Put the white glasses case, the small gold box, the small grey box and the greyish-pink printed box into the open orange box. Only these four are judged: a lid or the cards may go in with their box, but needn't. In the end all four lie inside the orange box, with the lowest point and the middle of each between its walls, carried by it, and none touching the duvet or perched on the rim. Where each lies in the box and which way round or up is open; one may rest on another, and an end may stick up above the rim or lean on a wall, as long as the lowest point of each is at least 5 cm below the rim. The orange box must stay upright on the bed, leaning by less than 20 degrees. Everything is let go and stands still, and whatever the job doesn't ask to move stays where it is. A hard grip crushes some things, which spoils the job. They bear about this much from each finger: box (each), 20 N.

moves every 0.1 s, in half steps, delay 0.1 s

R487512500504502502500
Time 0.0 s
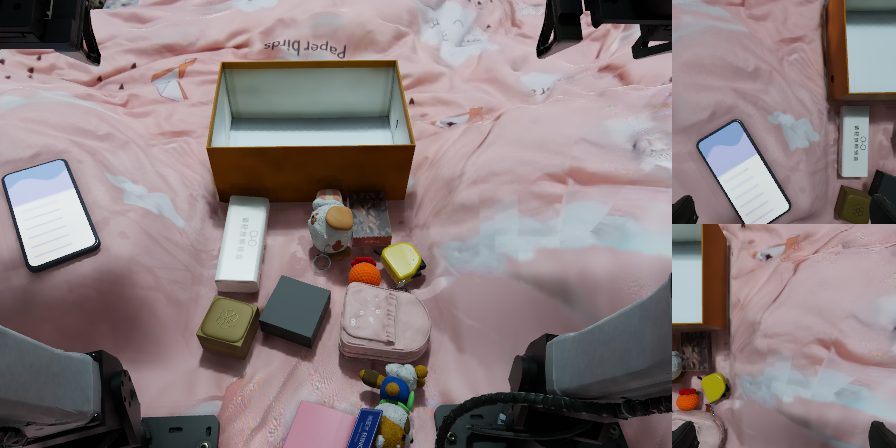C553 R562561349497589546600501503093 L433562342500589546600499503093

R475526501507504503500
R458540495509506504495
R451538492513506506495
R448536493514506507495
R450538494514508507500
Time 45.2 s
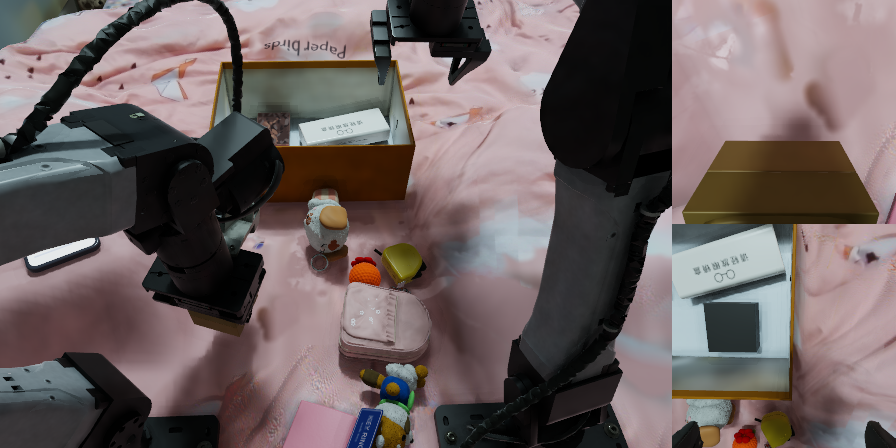C553 R527588375496598520600503506089 L470619308502600508596500473056

L502478501
L501484498
L501488498
L502488501
L502488501
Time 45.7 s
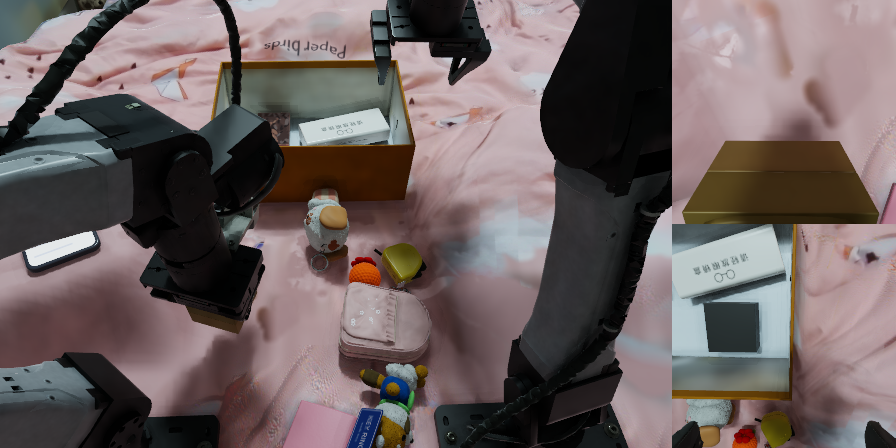C553 R527588375496598520600503506089 L470617308502600508596500473056

L502488501
L502490501
L502494501
hold
hold
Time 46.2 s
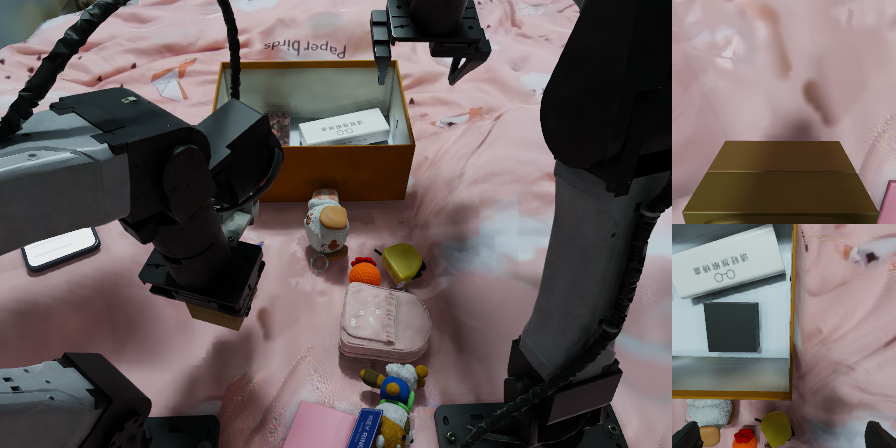C553 R527588375496598520600503506089 L470616308502600508596500473056

hold
hold
L503492521
L505484545501496498500
L507478568500494500500
L508478577500496500500
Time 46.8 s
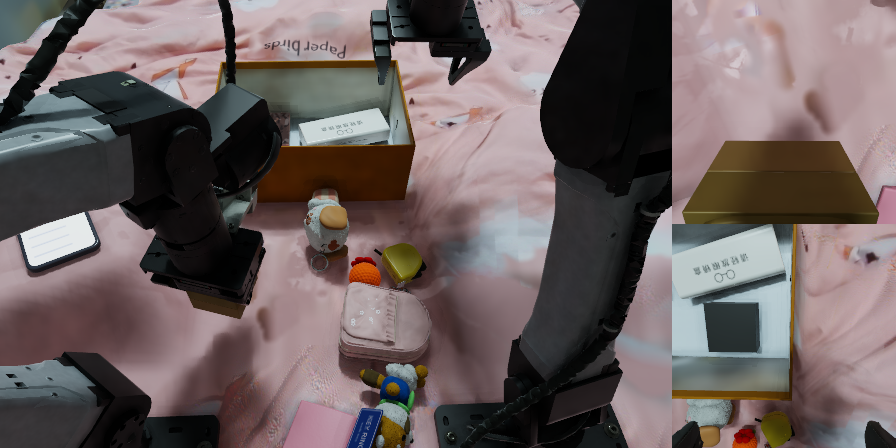C553 R527588375496598520600503506089 L470614312502600509597500477056

L509478579500496500500
L509478579500496500500
L509480578498496499500
L508480577497494501500
L505482573496494500500
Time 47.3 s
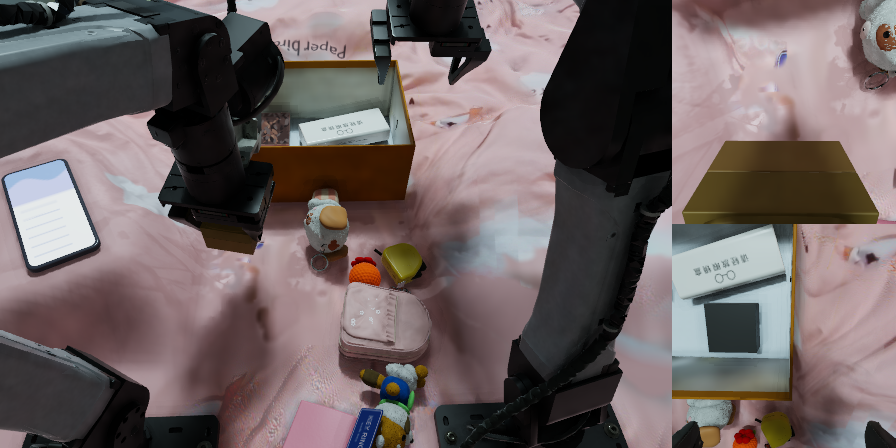C553 R527588375496598520600503506089 L472607331502599510599500485056

L505482573495492502500
L503484572495492502500
L503486572495492502500
L502490570495490502500
L501492572493490501500
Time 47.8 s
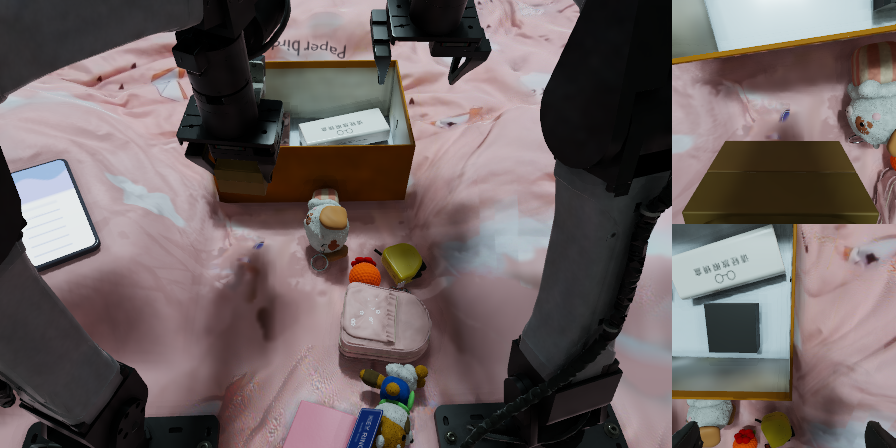C553 R527588375496598520600503506089 L474602346501599511600500491056

L501496572492490503500
L502500574492488503500
L501508572492488503500
L501512572492488503500
L501522572493488501500
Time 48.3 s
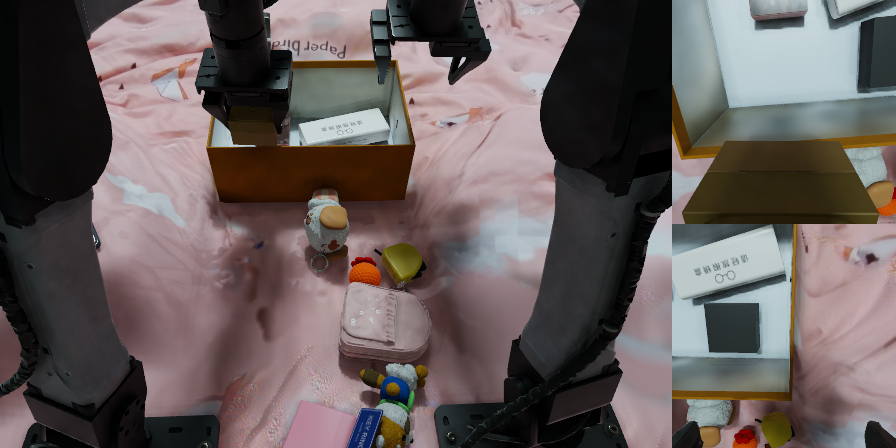C553 R527588375496598520600503506089 L476598363501599511600499498056

L500530573493488501500
L501552567496490500500
L502570561498492499500
L503588541
L503596535503498499500
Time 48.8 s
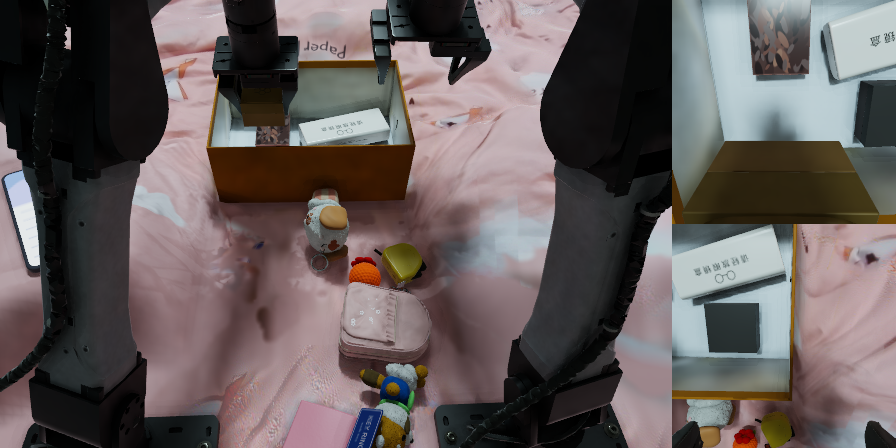C553 R527588375496598520600503506089 L477604377500599510600499504056

L503604521
L500606513
L500580513
L498568513500498500500
L497564510
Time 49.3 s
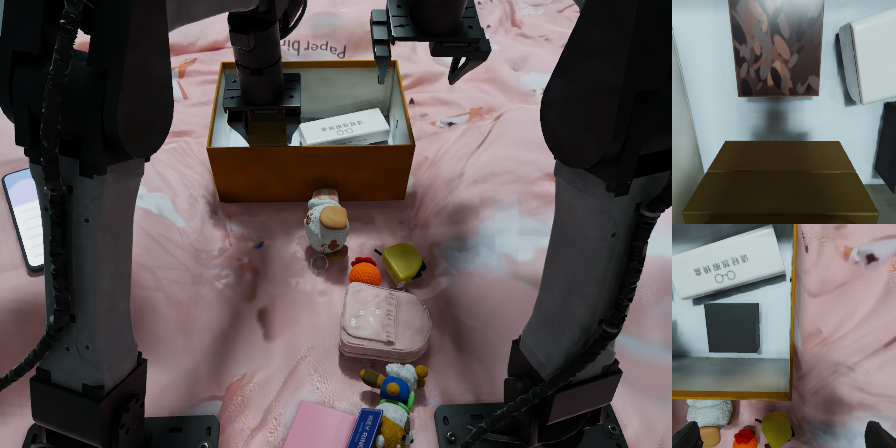C553 R527588375496598520600503506089 L478618378500599510600499504056

L496560503
L494562495493498501500
L493558497493500501500
L494552495495500502500
L494552495493500501500
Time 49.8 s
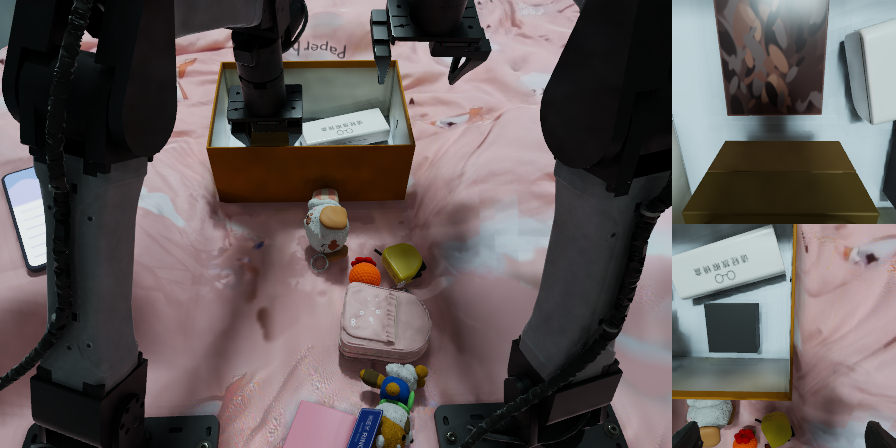C553 R527588375496598520600503506089 L478623379501599511600499505056

L493550492493500501500
L494544495495500502500
L493546492493500501500
L493546492493500501500
L494550490492500503500
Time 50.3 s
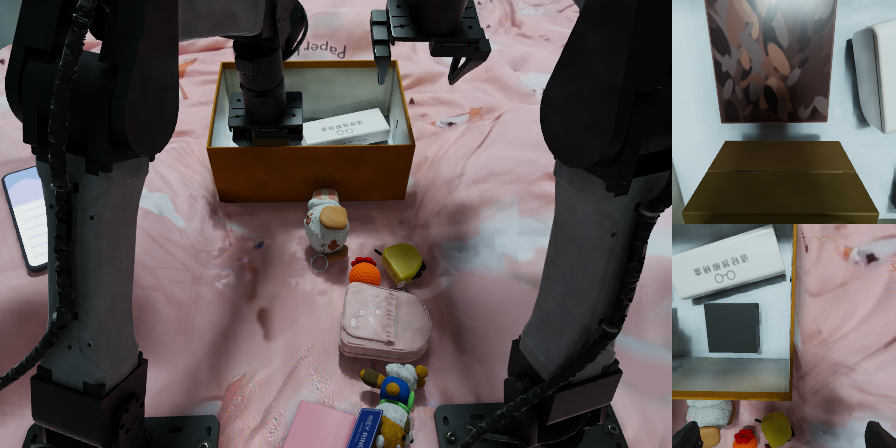C553 R527588375496598520600503506089 L478626379501599511600499505056

L493552488492500503500
L492546489492500503500
L494540490493500501500
L493536492495500502500
L493534492495500502500
